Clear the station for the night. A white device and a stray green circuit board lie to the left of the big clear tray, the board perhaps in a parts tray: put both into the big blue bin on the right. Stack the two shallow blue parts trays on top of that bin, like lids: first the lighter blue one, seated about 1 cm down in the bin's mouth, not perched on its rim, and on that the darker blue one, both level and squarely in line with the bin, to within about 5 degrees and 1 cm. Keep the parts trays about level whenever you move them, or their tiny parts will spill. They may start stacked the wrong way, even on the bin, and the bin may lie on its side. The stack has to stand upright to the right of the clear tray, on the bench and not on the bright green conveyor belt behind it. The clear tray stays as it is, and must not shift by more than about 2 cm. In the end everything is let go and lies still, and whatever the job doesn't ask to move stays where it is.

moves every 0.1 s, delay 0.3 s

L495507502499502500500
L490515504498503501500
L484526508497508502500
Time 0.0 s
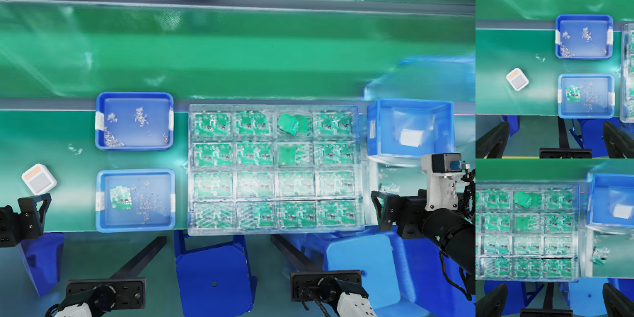C584 R583628246496589545600503504094 L407629243499590544600500503094

L479532512496512502500
L484525513498512501500
L485525515497516502500
L485526515497520502500
L486525513497519502500
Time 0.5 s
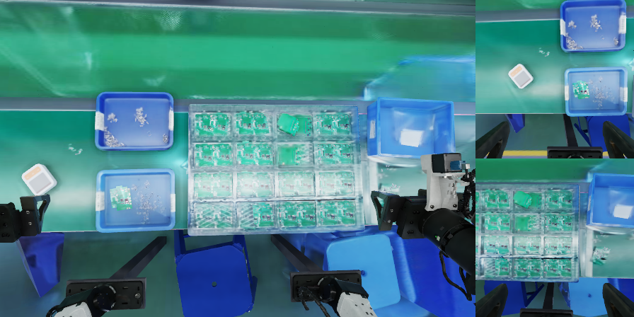C584 R583628246496589545600503504094 L402636243499592538600502499094

L483530513495520502500
L483531513494522502500
L485527511496520502500
L484530511495520502500
L483531510494522502500
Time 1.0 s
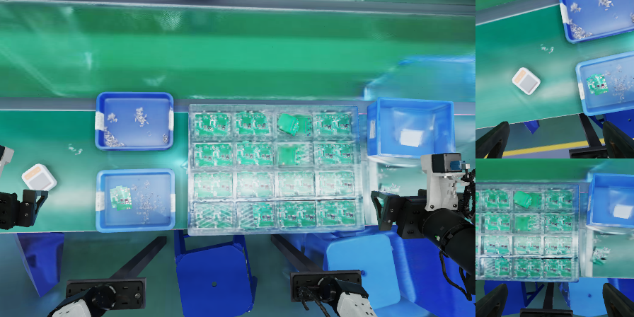C584 R583628246496589545600503504094 L395647246501595530598504482094

L485528509494519502500
L482531509493519502500
L479531509493520503500
L480526508494518504500
L477528509494519504500
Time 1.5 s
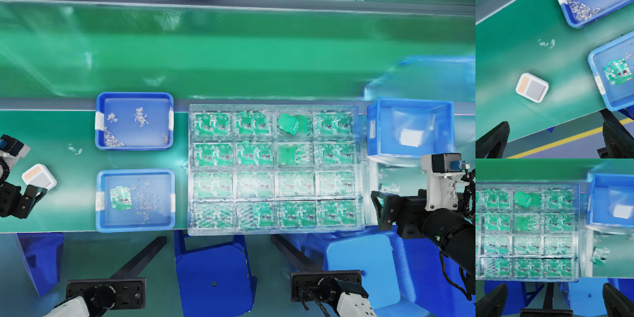C584 R583628246496589545600503504094 L387661251505598519590504457094

L475526510494520505500
L478520509495517505500
L477522508494517505500
L479521507494517504500
L481516506495513503500
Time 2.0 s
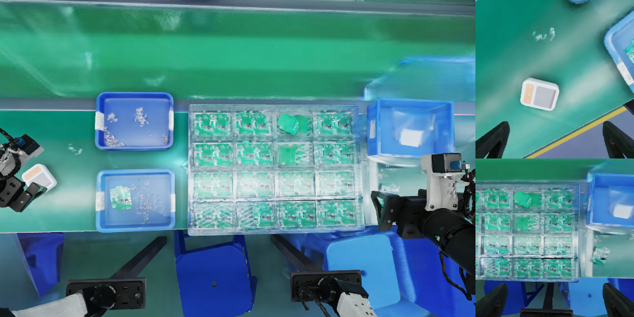C584 R583628246496589545600503504094 L380673254505599509579501438094

L483516505496511503500
L485514503496509502500
L486512504497508502500
L486512503497506501500
L488510502498504501500
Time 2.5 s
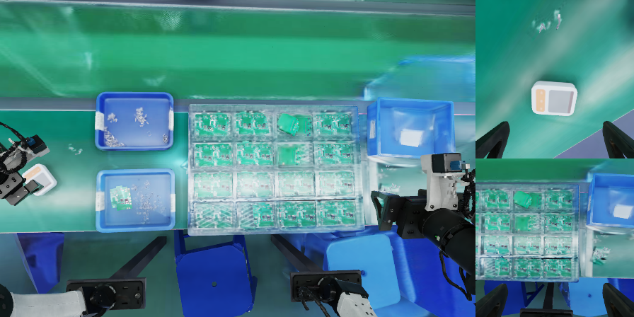C584 R583628246496589545600503504094 L374682256502600502567500426094

L489508502498503501500
L491507502
L492506501
L492506501
L492507501
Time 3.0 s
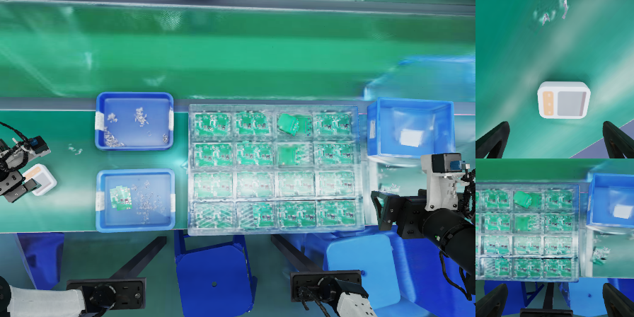C584 R583628246496589545600503504094 L371686257500600501563500422094

L493506501
L494505500
L495502499
L496501499
L496501499
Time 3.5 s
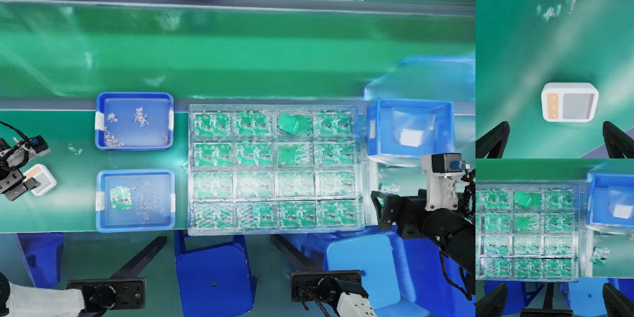C584 R583628246496589545600503504094 L369689258500600501562501422094

L497501499
L497501498
L497501498
L497501498
L497501498
L497501498
L497501498
L497501498
L498501497
L500501496497500498500
L502501495497500498500
L503500495497500498500
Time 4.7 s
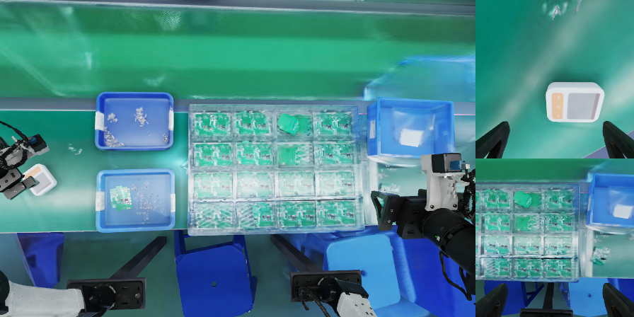C584 R583628246496589545600503504094 L368689259499600501562502422094

L504500493497500498500
L504500494497500498500
L505505491497500498500
L505510487496500498500
L506517483495499497500
L507523480494499497500
L505519485496499498500
L504518489
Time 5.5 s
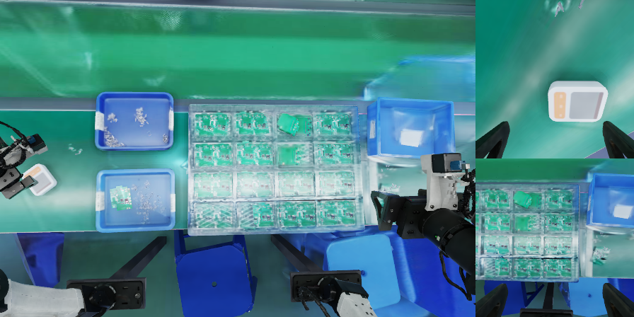C584 R583628246496589545600503504094 L367690259500600500562500422094

L504517492499499499500
L504518491
L503514493
L503513494
L504512495
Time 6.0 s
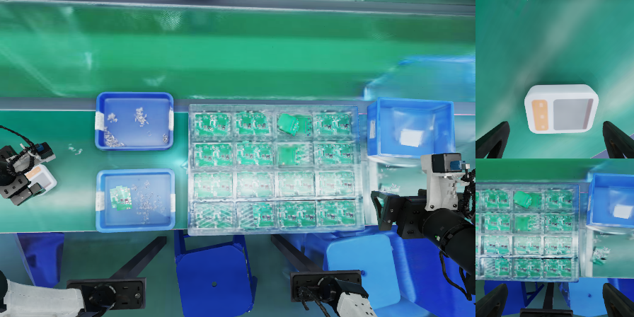C584 R583628246496589545600503504094 L369695254502600496563495422094

L504513495
L504512494
L504511495
L504511494
L504510495
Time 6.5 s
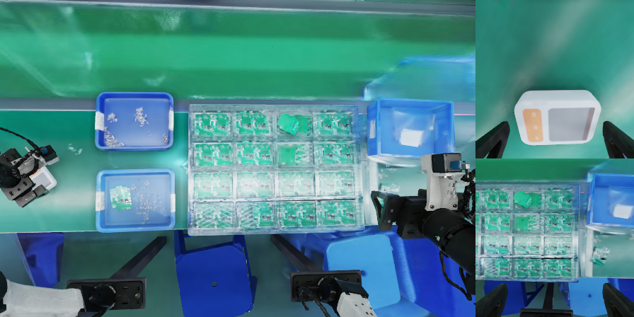C584 R583628246496589545600503504094 L369699253502600496563495423094

L504508495
L504506496
L504505495
L504505495
L504505495
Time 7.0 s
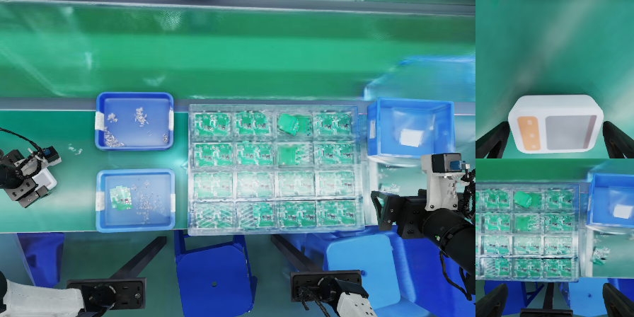C584 R583628246496589545600503504094 L369701252502600496563496423094

L504505495
L504505495
L504505495
L504505495
L504505495
L504504496
L502502498
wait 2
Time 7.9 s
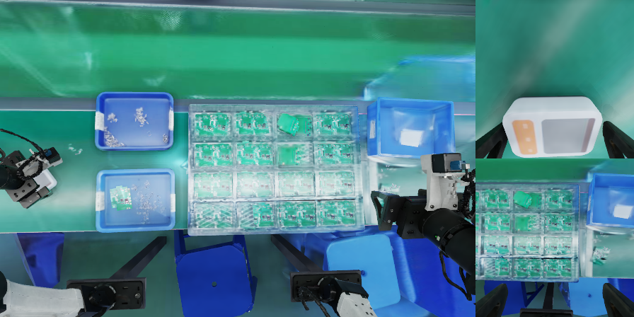C584 R583628246496589545600503504094 L370702252503600495563495423094

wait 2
L501500499500500499460
L501499500500500499460
L502499499500500499460
L502499499500500499460
L502499499500500499460
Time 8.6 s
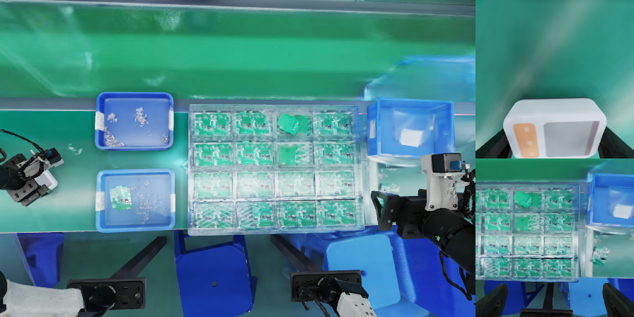C584 R583628246496589545600503504094 L370703251502600495563495423077

L502499499
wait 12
R493503501501498501500 L502494499
R486506503502497502500 L503488499500499500490
R476510505505493504500 L508478500503496499490
R467508507510489507500 L514469500505493499490
R464504508515486510500 L521463502510489499490
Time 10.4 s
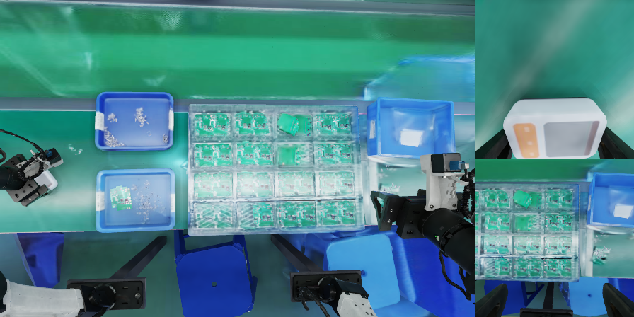C584 R583629246496590544600503504094 L370703251503600496563495423077

R462501510518483513500 L526461505514485498490
R461500513519480514500 L533468506516481496490
R459499514520478514500 L536475512519480495490
R459498514521476515500 L537480518521479494490
R458496513522475515500 L535480523523479493490
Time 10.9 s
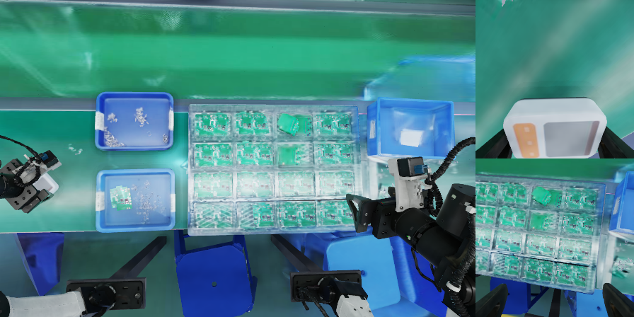C584 R573637246482587547598511517094 L376694248506600503570497429077

R458494513523475515500 L533478527523479491490
R457493513523475515500 L533477528524479489490
R457493512523475515500 L534476528523480487490
R457492511523474515500 L536476528523480485490
R458491509524474515500 L537474529522482483490
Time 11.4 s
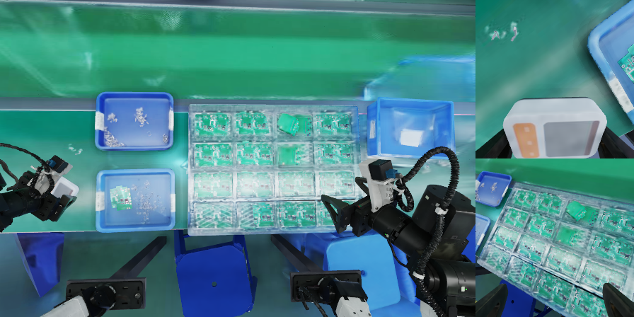C584 R562644248458575551589523539094 L391691245514597518583499445077

R458491509524474516500 L537473529522483481490
R458492508523475516500 L537472529521485479490
R458494508522475516500 L538471528520486478490
R459495508522475516500 L539469528519488476490
R460495507522474516500 L540467528518489475490
